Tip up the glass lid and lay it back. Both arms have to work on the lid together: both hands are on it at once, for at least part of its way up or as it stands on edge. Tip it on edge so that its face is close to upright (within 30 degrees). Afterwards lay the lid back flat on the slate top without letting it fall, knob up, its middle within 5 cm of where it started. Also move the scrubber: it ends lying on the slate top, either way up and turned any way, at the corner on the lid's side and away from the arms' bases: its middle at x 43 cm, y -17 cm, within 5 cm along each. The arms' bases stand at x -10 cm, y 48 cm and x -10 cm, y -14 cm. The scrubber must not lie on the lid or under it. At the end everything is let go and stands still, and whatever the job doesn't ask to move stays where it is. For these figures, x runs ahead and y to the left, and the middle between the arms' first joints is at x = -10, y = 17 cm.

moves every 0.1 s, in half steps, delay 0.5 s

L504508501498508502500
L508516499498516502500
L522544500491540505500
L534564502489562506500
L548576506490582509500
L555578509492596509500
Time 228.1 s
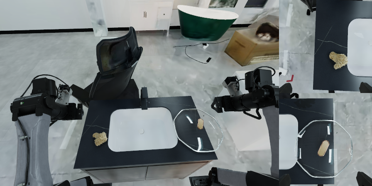C548 R596627341494588547600502508092 L420632334497588548600499508092

L563582513492606509500
L564586515492612509500
L562592514491612507500
L561592512489610506500
L555592509491602505500
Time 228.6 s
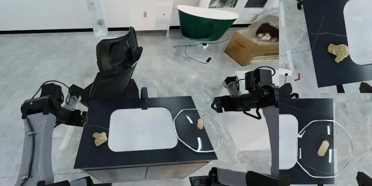C548 R596627341494588547600502508092 L423645332506593537599501483092

L552594507491594505500
L540598503494574501500
L532600503496556499500
L520578503500534498500
L513556506503522496500
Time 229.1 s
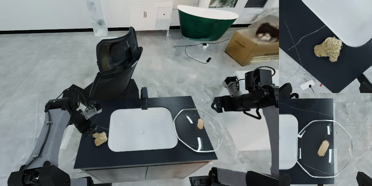C548 R596627341494588547600502508092 L434663334518597517569500427092

L511528508505514497500
L509514506503510496500
L510510500499508496500
L509508493497506495500
L510510491495506495500
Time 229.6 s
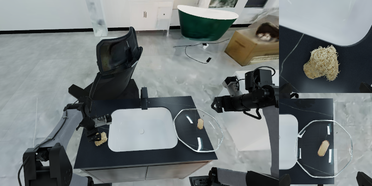C548 R596627341494588547600502508092 L440681334520598505538496408092

L510508489495506495500
L510508489495504495500
L510504491495502495500
L509502493
L507500495
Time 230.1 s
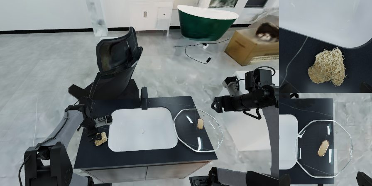C548 R596627341494588547600502508092 L440683336520598508536500407092

L503498494
L501498494
L501498496
L499498496
L499498496
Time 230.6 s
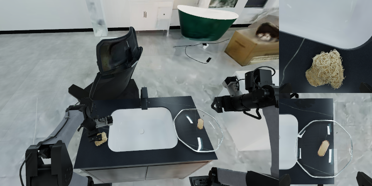C548 R596627341494588547600502508092 L441684336521598506534498406092

L499498496
L499498496
hold
hold
hold
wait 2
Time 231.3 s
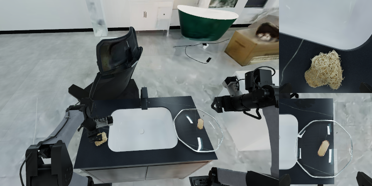C548 R596627341494588547600502508092 L441684335522597505534497406092

L499512504502502502500
L497526504502506502500
L497560504502508500500
L497590504502510500500
L496598512506508501500
L496586524512504502500
L497556532516502503500
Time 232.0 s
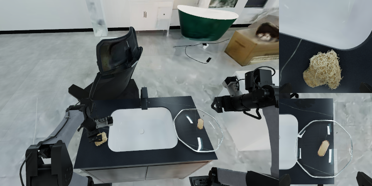C548 R596627341494588547600502508092 L441685335522597504533496406092

L496540526514502502500
L497524520510502502500
L497516518510500502500
L497512516510500502500
L498510512508500501500
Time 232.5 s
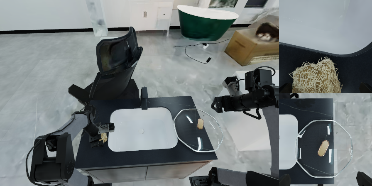C548 R596627341494588547600502508092 L441699332522597499530492405092

L496510510506500501500
L496508510506500501500
L499508508
L499506506
L497504504
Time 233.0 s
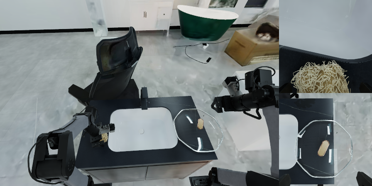C548 R596627341494588547600502508092 L441702334522597501530494405092

hold
hold
hold
hold
L502498500500508500500
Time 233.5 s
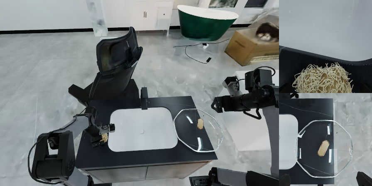C548 R596627341494588547600502508092 L441703335522597504530497405092

L504498501500514500500
L507498505500526500500
L511496510500538500500
L512492514500538500500
L512494510498534500500
L510494504498522500500
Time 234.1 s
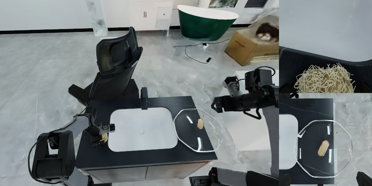C548 R596627341494588547600502508092 L441703335522597504528497404092

L506494499498514500500
L504494499498508500500
L504494499498506500500
L504494499
L504494499
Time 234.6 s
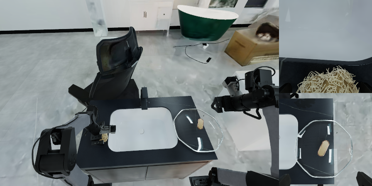C548 R596627341494588547600502508092 L442704337522598501511498401092

L502494498
L502494498
L500494498
L501494496
L499496496
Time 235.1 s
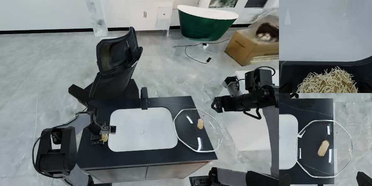C548 R596627341494588547600502508092 L443704337523597500507499400092

L500498498
hold
hold
hold
hold
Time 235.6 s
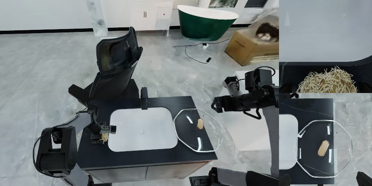C548 R596627341494588547600502508092 L443703337523597499505498400092

L500500500500498500495
L498500500500498500495
L500500500500498500492
L500500500500500500492
L498500500500500500492
L500500500500500500492
L500500500500500500492
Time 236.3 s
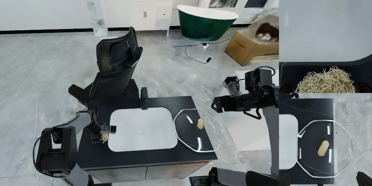C548 R596627341494588547600502508092 L443703337523597499505497400089

L500500500500498500492
L500500500500500500492
L500500500500500500492
L500500500500500500492
L500500500500500500492
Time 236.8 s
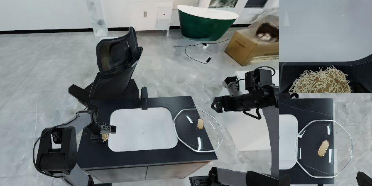C548 R596627341494588547600502508092 L443703337523597499505497400074

L500500500500500500495
L500500500500500500495
L500500500500500500506
hold
hold
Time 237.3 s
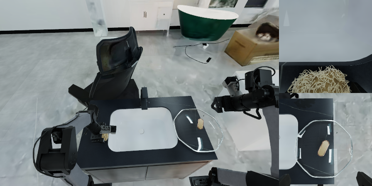C548 R596627341494588547600502508092 L443703337523597499505497400068

hold
L500488500
L502476498
L522448489500492500500
L540422480500484500500
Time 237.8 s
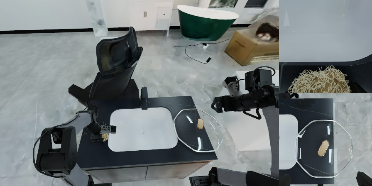C548 R596627341494588547600502508092 L443703337523597499505497400068

L571414465502462500500
L589418454502440500500
L601450442500412502500
L603482432494390501500
R500514502494504501495 L592506436492376501500
R499526506489510502495 L584510457498368500500
R498564512473522504492 L582508473506364501500
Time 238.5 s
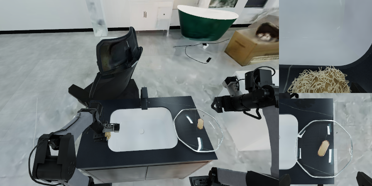C548 R596627341494588547600502508092 L452693335523597501512498401068

R497596516461534506492 L586504482512362500500
R500624522448544506492 L592508485516364499500
R504634523444554505492 L598514486517366497500
R507640521444558505492 L596530494517388495500
R503642519445558503492 L593540501519412493500
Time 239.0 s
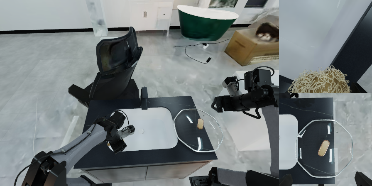C548 R596628341494589545600504506086 L473690319516599505560494420068

R504632513457546501493 L571548512520440491500
R503622509470536499500 L560548520520460489500
R504590501484522497500 L542532527518474487500
R504562501495514495500 L530522529518484489500
R504534503499508496500 L518514527516490490500
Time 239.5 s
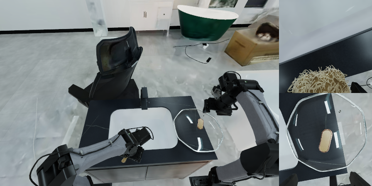C548 R594652348495599512598507480071 L489694307502599512596502471068

R504518501499506496500 L511512522513494494500
R504508499499504496500 L505512519511494496500
R503508492497502495500 L503512517511496498500
R504508490495502495500 L503512517511496498500
R504508487493502495500 L503512517511496498500
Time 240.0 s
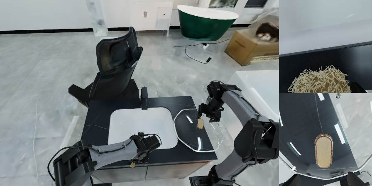C548 R594672350494600498593504462066 L497701306501599516599501490068

R504506488494500497500 L504510515508496499500
R502506490494500497500 L504504513506498499500
R502504490 L503502509
R499502494 L501500504
R499502494
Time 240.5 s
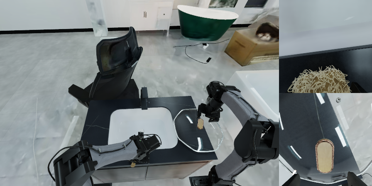C548 R594673352495600500592504461066 L497701306502598518600500491068

R499502494
R499502494
R499502494
R499502496
R501500496
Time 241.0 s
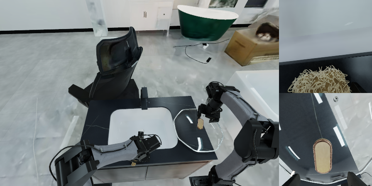C548 R595674351497600499592503461066 L498702308502598521600499493068

hold
hold
hold
hold
R500510502 L500498498500500500524
R498522502 L500498500500500500524
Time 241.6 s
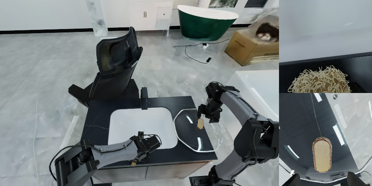C548 R595674351497600497592502461066 L498702308502598521600499493068

R498548502 L502486500500500498514
R496566510 L502478500
R497570520508498499500 L502452500
R499562528512498500500 L502426500
R500540535514500500500 L502394500
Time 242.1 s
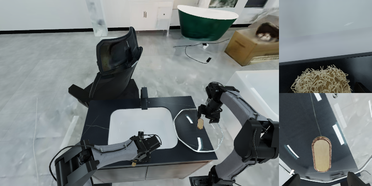C548 R595674350497600496592501461066 L498702308502598521600499493084

R500524535516500501500 L502374500
R501510533514500500500 L493392495
R500506526512500500500 L486418489
R500502522510500500500 L478452486497500508500
R501502520508500499500 L482466489497500506500
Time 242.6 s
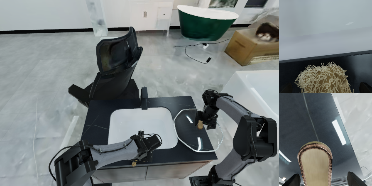C548 R594687346496599490592500461066 L498699309502598521600500493091

R501502518508500499500 L487472494
R499502518508500499500 L492472497
R500502514506500499500 L496472497
R500500510 L498472498
R501500504 L498474500
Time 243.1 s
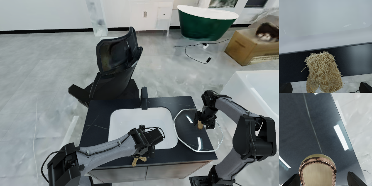C548 R594689348497600494592501461066 L499686309503598522600499493091

R500500502 L498480500
L498490500
hold
hold
hold
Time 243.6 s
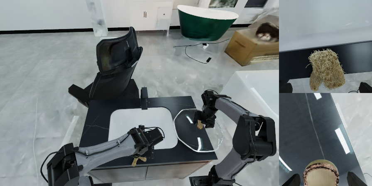C548 R594689350497600497592502461066 L498684308502598521600500493091

hold
R500500500500498500460
R500500500500498502460
R500500500500498502460
R502500498500500500466
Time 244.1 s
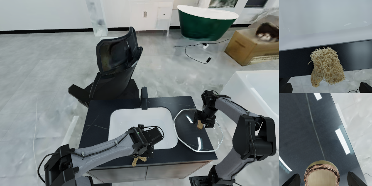C548 R594689350497600497592502461066 L498682308503598522600499493091

R500500500500500500466
R500500498500500500466
L505496507502504490468
L508492515505506481468
R500490500 L519476534512512453484
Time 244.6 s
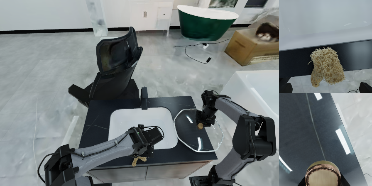C548 R594689350497600497592502461034 L498682308503598522600499493091

R500480500 L526464551516518428500
R488454500505500505490 L540452563519526408500
R476426500511500510490 L561442571525534397500
R451404502521500520490 L579436572531540390500
R428382504534500530490 L585428571535544386500
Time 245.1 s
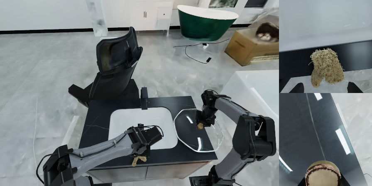C548 R594689350497600497592502461034 L498681309506597523600496492060

R405368509548500540490 L598424571539546387500
R393366511559502548490 L604416570543544388500
R390382504562502553490 L618426568543542398500
R390398502563502559490 L621444565540538405500
R409412513558502554490 L603448550536532421500
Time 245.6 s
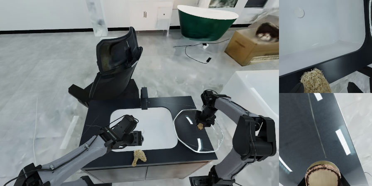C548 R592687349495600496592503461034 L497677322551580531586450488060

R424412530557502548490 L581448536534526433500
R443414549553500537490 L552446515529520448500
R456416558548498528490 L531442499524516464500
R462416557544496526490 L516444488523514473500
R465418553541494523490 L511462486517514483500
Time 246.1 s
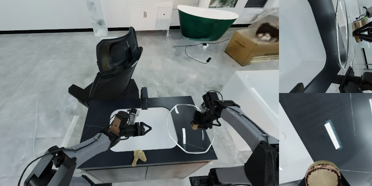C548 R578675342476596517589529464034 L513675337586541530549418471060

R464420547539494523490 L507476483512512486500
R466420547539494523490 L507482483510512489500
R468424545537494520490 L504488487510510491500
R473434542532494517490 L502492490507506493500
R478450537524496512490 L501496494505504495500
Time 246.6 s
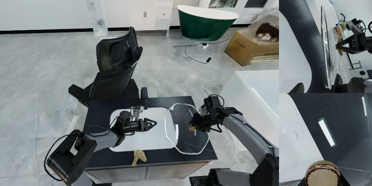C548 R575674341469592525585539463034 L521671343594520529530413462060

R485464530519498509490
R492474525513498504490 L502496502
R497482518510498502490 L499498504
R500488510506500499490
R501494506
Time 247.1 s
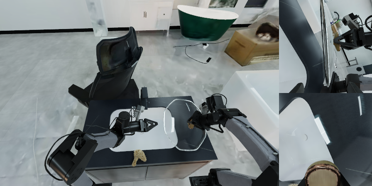C548 R572668343463587533582548468034 L522668341596515524524413457060

hold
hold
hold
L510504504
L519506505500496500500
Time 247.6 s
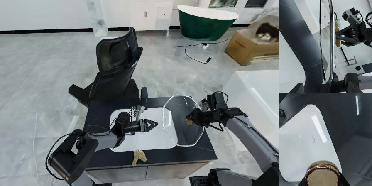C548 R571665346460583539581552473034 L522668340596513523522413456060

L541508507500496498500
L562502514503494494500
L578494519505494493500
L582482530510492491500
L562476531509492493500
L546474528509492493500
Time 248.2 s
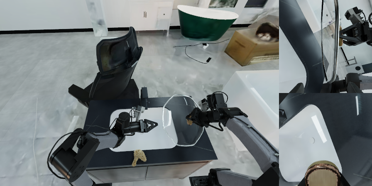C548 R570665346459583539581552473034 L523670340596514523523412458060

L525476520507492495500
L515480517507492495500
L512482512507494497500
L512480510507496497500
L513482508507496497500
